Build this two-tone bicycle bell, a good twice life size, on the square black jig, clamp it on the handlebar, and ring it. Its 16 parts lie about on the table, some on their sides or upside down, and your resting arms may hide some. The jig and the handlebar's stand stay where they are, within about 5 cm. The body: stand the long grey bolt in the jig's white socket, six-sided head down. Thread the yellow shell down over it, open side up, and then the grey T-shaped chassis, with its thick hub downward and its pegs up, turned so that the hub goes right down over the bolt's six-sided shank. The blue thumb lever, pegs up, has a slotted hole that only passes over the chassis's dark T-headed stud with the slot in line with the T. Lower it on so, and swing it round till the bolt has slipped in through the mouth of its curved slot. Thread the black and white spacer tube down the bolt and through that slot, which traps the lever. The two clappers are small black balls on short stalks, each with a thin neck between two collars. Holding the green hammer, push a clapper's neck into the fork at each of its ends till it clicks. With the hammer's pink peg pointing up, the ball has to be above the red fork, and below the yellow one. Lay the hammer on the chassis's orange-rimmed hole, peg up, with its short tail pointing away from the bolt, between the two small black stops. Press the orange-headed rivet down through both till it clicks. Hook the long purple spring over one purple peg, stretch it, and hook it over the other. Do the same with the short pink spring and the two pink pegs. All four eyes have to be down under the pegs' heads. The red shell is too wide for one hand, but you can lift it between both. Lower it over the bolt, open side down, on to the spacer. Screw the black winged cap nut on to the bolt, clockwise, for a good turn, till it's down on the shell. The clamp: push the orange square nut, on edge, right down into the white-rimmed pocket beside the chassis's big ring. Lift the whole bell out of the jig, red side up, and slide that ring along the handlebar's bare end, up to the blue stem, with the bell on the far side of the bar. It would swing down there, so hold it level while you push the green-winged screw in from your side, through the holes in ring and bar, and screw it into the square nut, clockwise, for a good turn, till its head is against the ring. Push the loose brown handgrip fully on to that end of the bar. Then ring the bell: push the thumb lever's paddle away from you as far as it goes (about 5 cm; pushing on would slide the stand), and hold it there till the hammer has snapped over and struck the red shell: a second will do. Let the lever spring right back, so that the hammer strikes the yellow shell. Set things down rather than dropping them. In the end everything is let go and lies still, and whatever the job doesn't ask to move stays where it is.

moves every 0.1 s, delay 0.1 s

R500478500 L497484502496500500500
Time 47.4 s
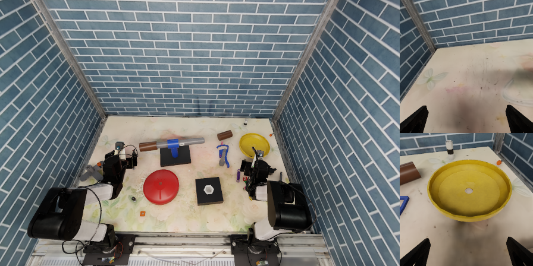C551 R577709373520546586598498479092 L405695378482532593598516513092

R500456500 L495468504493500500500
R500441502500500500500 L491467507489501500500
R500439504499499500500 L488479506486501500500
R500458498492499500500 L487507501479501500500
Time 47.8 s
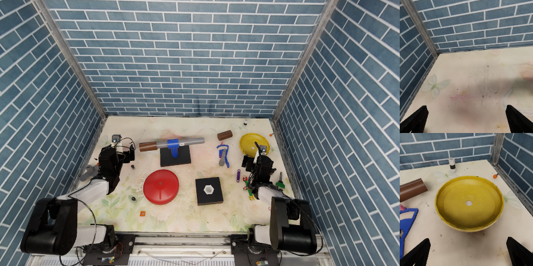C551 R577695375520542588598499479092 L403684382482534592598516513092

R499482493481497501500 L487520495473502500500
R499491492475495501500 L486516494471503499500
R498494491473493501500 L485508490471503497500
R496499487471492501500 L486504484470504496500
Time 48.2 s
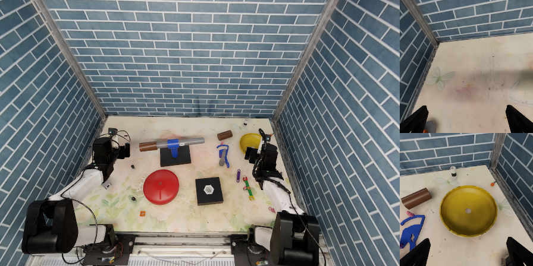C551 R578683376518552584598497480092 L398684383482552583598518510092

R494504480469491502500 L488504474469504494500
R493505475469491503500 L490504468469504492500
R492499470470491504500 L493503461469504490500
R491496468473491504500 L497501459471503490500
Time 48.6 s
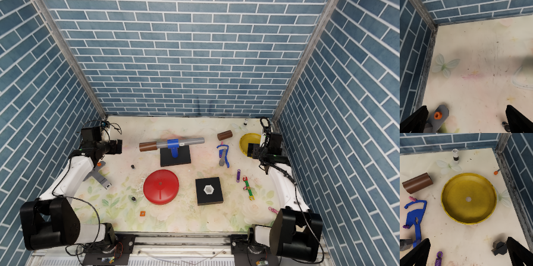C551 R578679375513571570599494488092 L392680379486571569599515505092

R491498470477492504500 L501502462476503491500
R491495466476492505500 L503497458476503490500
R490490463475492506500 L502490453475502488500
R492491470481493505500 L502492463481502490500
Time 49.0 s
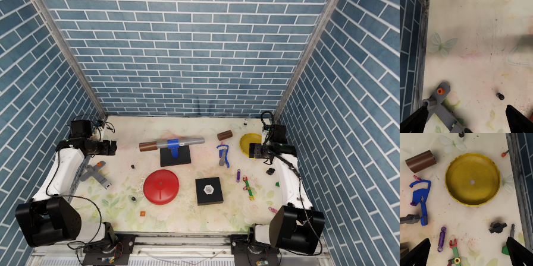C551 R576676369506584554600496495092 L390677370493585552600507502092

R492497476487495504500 L504499473487502493500
R493506481490496503500 L508509481490503495500
R495504488494497503500 L506507488493502497500
R496501493496498502500 L504504492496502498500
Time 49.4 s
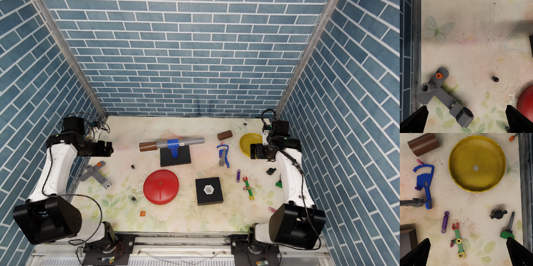C551 R575674364502590544600498499092 L390675364498590543600502501092

R497500495498498502500 L503503495497501498500
R497499496 L502502496497501498500
R498498498 L501502496
R499498499 L500500498
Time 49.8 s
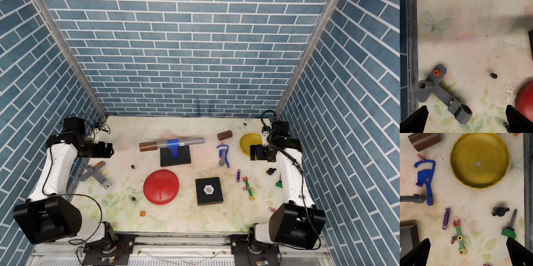C551 R574675362500591542600500500092 L391676362500592540600500500092

R499497500 L499498500
R500498501 L499497501
L499498501
hold
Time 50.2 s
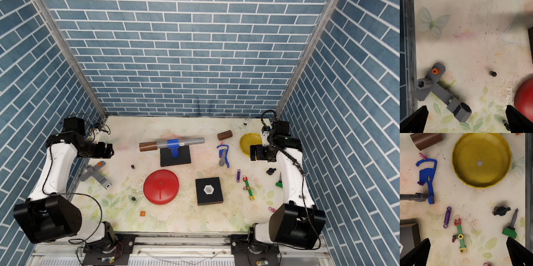C551 R574674362499591542600500501092 L391676362500592539600500500092

hold
hold
R489493507496497499488
R478486514492494499488
R474484517490493499494
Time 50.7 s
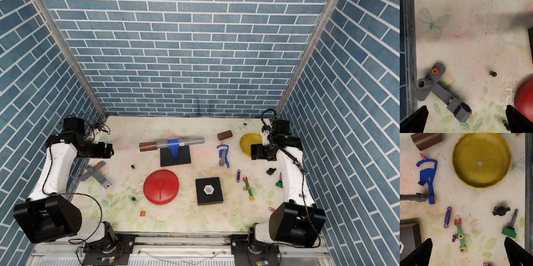C551 R573673364499591541600501502084 L391676362500592539600500500092

R468492512487492499487
R467501506484492498487
R471506502484494497493
R470511501484494496487
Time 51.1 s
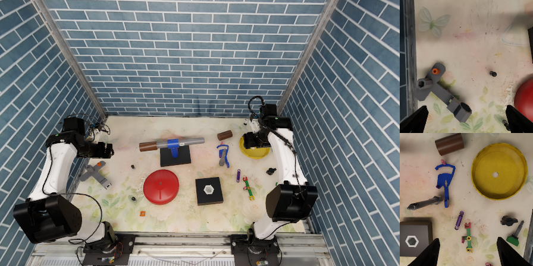C551 R561668374493595531599502516068 L391676362500592539600500500092

R469515499484494495487
R471514500485494495493
R469520498486493495488
R472523495486494494489
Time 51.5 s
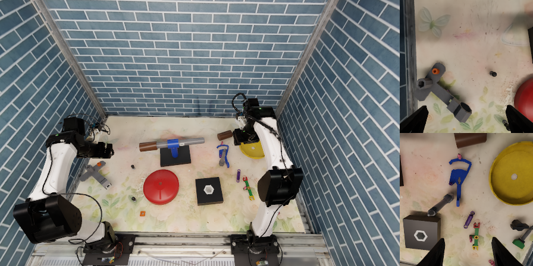C551 R551671377493598520597502524053 L391676362500592539600500500092

R473523494487494494494
R482517494490496494500
R487516494493498495500
R492514494494499495500
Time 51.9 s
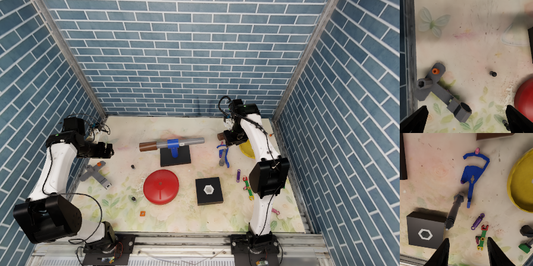C551 R542677378494599510595503532045 L391676362500592539600500500092

R491515495494499495500
R491517496494498495500
R492516496495499495500
R494512496496499496500
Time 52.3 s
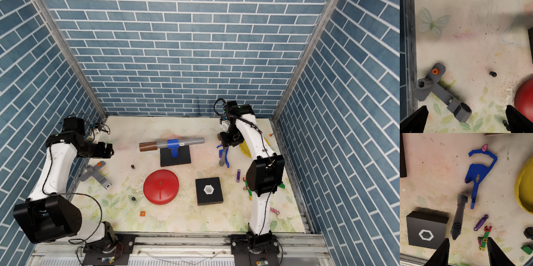C551 R539681378495600506594503534045 L391676362500592539600500500092

R495510496496499496500
R495511497496499496500
R495512497496499496500
R496510496496499496500
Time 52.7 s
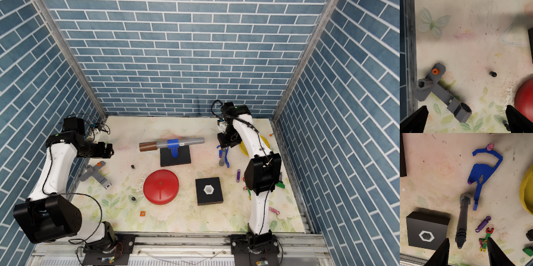C551 R537683378496600504593503536045 L391676362500592539600500500092

R498507496497500496500
R499505496498500496500
R500504495498500496500
R500504495498500496500
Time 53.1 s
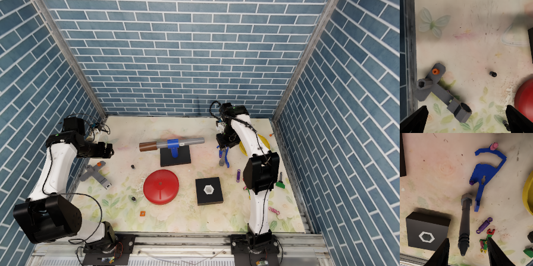C551 R536685378496600503593502537045 L391676362500592539600500500092

R501504495498501496500
R501503495498501496500
R501504496498501497500
R501504496498500498500
R502503497
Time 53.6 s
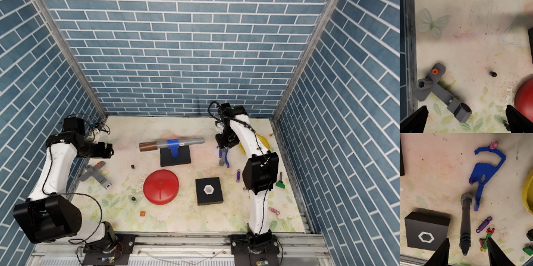C551 R535685378499600503593500536045 L391676362500592539600500500092

R501503497
R501503498
R500503498
R500502499
